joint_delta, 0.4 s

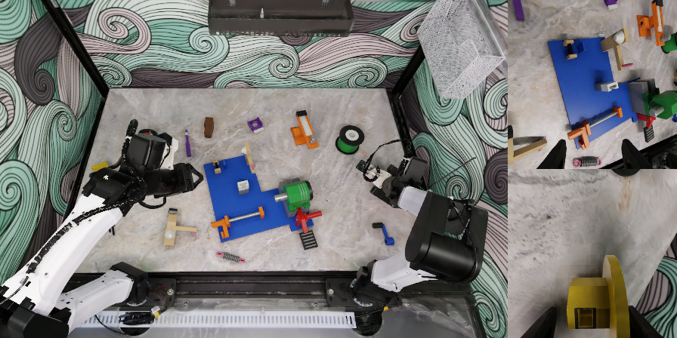R joints -22 92 35 4 -3 -75, 335 -428 31, 59 -17 -79, 62 -54 58, 61. L joints -21 63 55 -47 15 -34, 251 155 201, 43 -45 -78, 0 -87 50, 51. Camera -90 0 890, 48 -1 -88, 0 -100 1

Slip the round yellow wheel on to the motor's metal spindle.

R497503510488498493457 L500500500500500500501
